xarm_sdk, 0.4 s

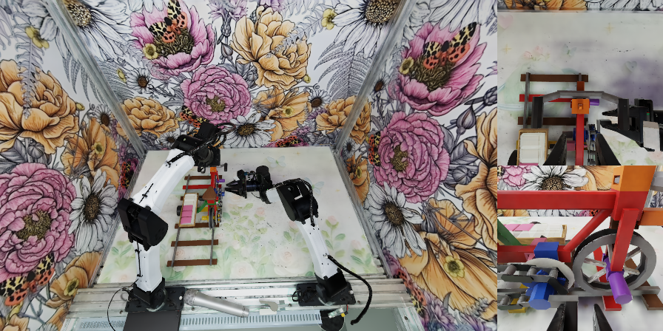R 443 60 62, 0 100 -9, 100 0 1, 24. L 458 122 244, 52 0 -85, -1 -100 -1, 25. Camera -98 -26 885, 63 -1 -77, -3 -100 0
right.set_servo_cartesian([442.6, 60.1, 61.7, 176.1, -84.6, 94.0])
right.set_gripper_position(215)
left.set_servo_cartesian([458.5, 121.6, 243.8, -179.7, -31.6, -0.6])
left.set_gripper_position(225)

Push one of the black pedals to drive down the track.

right.set_servo_cartesian([443.9, 60.0, 60.1, 177.4, -84.5, 92.6])
right.set_gripper_position(206)
left.set_servo_cartesian([458.6, 121.8, 243.9, -179.7, -31.6, -0.6])
left.set_gripper_position(218)
